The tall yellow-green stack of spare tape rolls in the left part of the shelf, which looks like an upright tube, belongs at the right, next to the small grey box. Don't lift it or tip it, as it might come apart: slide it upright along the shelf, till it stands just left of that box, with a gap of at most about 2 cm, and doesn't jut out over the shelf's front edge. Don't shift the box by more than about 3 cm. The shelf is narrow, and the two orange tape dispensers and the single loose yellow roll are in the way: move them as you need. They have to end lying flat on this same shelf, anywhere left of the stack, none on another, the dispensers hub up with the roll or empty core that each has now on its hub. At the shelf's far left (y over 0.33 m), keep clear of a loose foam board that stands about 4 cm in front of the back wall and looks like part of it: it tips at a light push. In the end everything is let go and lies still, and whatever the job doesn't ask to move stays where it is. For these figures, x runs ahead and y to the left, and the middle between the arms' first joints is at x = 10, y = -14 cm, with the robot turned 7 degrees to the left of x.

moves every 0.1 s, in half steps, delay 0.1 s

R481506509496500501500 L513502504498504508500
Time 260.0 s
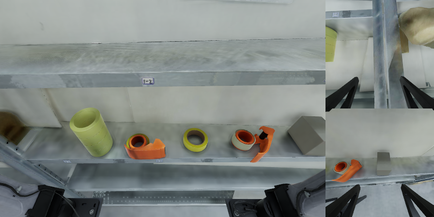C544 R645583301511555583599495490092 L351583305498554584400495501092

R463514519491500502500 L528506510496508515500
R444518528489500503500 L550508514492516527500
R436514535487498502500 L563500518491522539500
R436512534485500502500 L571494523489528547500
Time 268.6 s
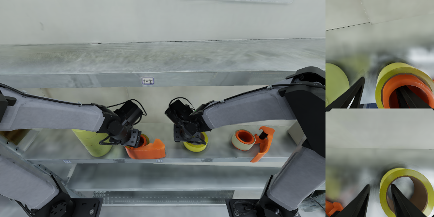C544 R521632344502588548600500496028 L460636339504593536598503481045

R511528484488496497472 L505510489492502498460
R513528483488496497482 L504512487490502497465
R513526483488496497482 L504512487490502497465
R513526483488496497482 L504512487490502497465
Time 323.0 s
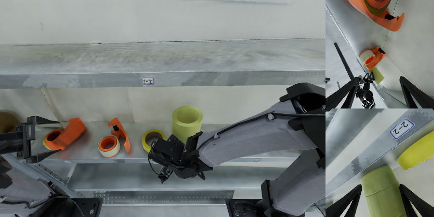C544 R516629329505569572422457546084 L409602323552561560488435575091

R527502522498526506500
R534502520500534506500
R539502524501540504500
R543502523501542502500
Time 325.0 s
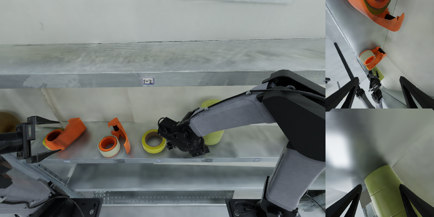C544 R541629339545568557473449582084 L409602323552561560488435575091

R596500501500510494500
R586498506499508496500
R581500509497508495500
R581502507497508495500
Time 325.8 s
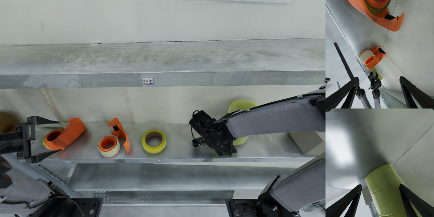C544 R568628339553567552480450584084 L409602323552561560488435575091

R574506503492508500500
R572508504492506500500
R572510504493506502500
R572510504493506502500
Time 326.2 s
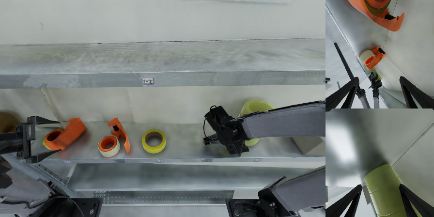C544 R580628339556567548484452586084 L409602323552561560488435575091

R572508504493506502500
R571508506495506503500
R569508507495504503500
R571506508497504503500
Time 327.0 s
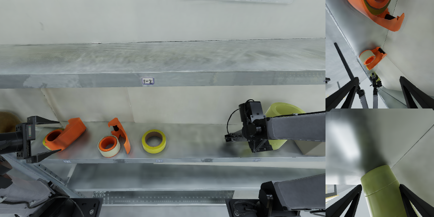C544 R604628339561569539493456589084 L409602323552561560488435575091

R547506511
R540508512
R536510513501500504500
R536510513
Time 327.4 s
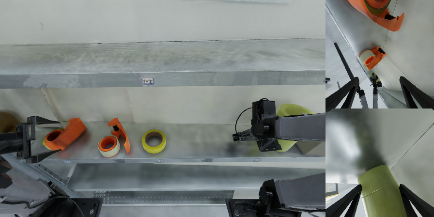C544 R611628339562569538494456590085 L409602323552561560488435575091

R532510511501504504500
R523510513
R523508513
R525506514503502505500
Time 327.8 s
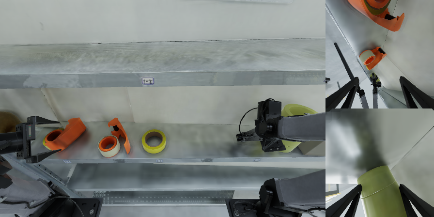C544 R614628339563569536495457590085 L409602323552561560488435575091

R527504514503504505500
R527504516503504505500
R524502517503504505500
R520500518503502505500
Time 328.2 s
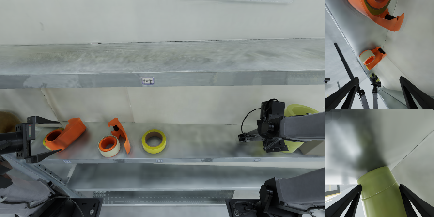C544 R616629339563570535496458591085 L409602323552561560488435575091

R516500517505502504500
R513500518505502504500
R511500518505502504500
R511500518505502504500
R513500518505502504500
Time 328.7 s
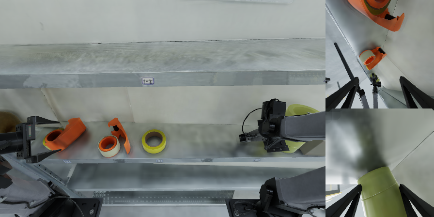C544 R617629339563570534497458591085 L409602323552561560488435575091

R510498517505502504500
R506496516507500504500
R500494513506498502500
R499494512506498502500
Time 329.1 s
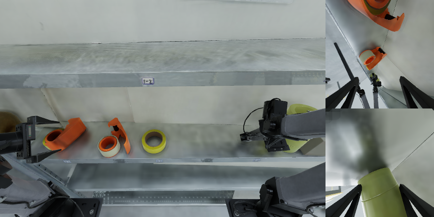C544 R619630339562571534498458591085 L409602323552561560488435575091

R499494512
R499494512
R499494510
R499494510
R500494508
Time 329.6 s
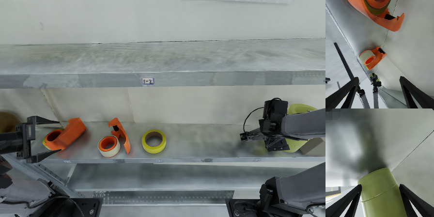C544 R619630340562571534498458591085 L409602323552561560488435575091

R500496506
R501496504
hold
hold
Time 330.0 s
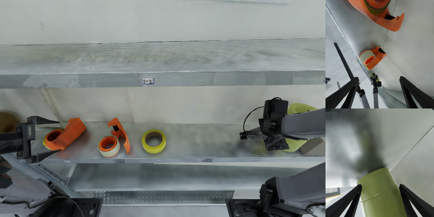C544 R618629341561570536498457590085 L409602323552561560488435575091

hold
R488496499501502498507
R473494499501502498507
R456492494
R440494485
R440490462492504500500
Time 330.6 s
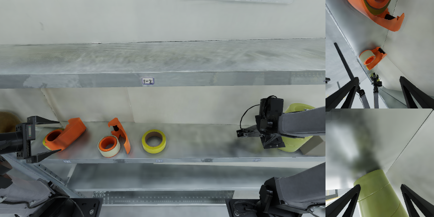C544 R612628345560569541495453588091 L409602323552561560488435575091

R445484445490504499500
R462478424488502497500
R472478411485498496500
R480486398480494496500
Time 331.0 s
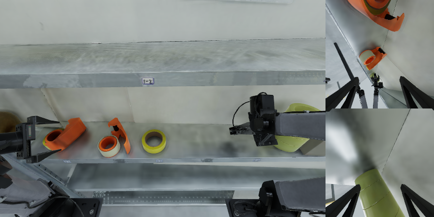C544 R604619344558566547492447584091 L409602323552561560488435575091

R481500386474492497500
R480512384468488495500
R477518385466484494500
R477522387466480494500
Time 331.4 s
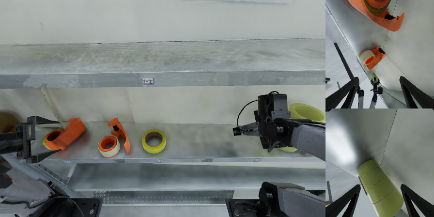C544 R602610335557563552489443581091 L409602323552561560488435575091

R476524389466478496500
R481540409465484498500
R485554429463488498500
R490562447463492498500
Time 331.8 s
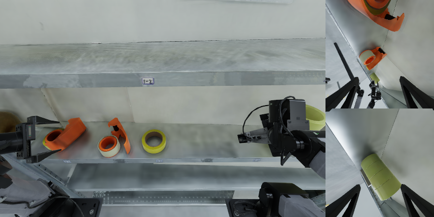C544 R600606326555562556483443580091 L409602323552561560488435575091

R492558456467492499500
R493552460471494498500
R494550463473494499500
R495544465477496500500
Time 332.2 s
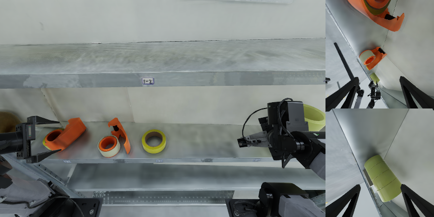C544 R599609324554566553481449584091 L409602323552561560488435575091

R497530474484498499500
R498514485492498500500
R500504494
hold
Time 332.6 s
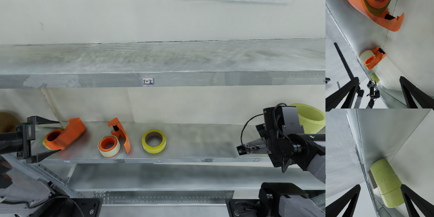C544 R599613321553570548479456587091 L409602323552561560488435575091

hold
hold
hold
hold
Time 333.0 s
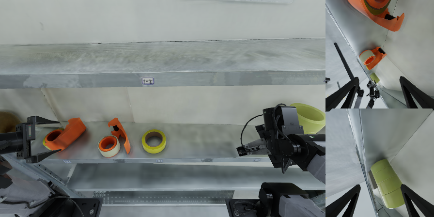C544 R599613321553570548479456587091 L409602323552561560488435575091

hold
hold
hold
hold
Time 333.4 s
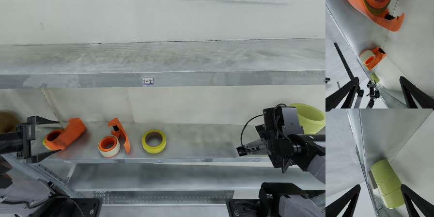C544 R599613321553570548479456587091 L409602323552561560488435575091

hold
hold
hold
hold
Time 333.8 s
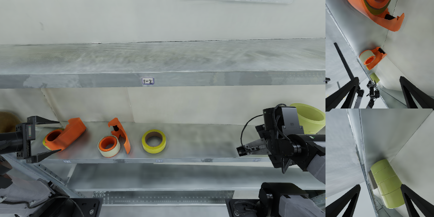C544 R599613321553570548479456587091 L409602323552561560488435575091

hold
hold
hold
hold
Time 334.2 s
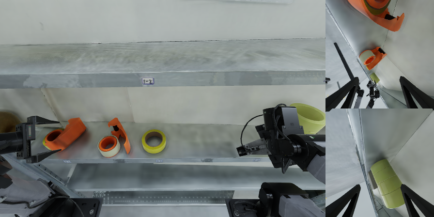C544 R599613321553570548479456587091 L409602323552561560488435575091

done
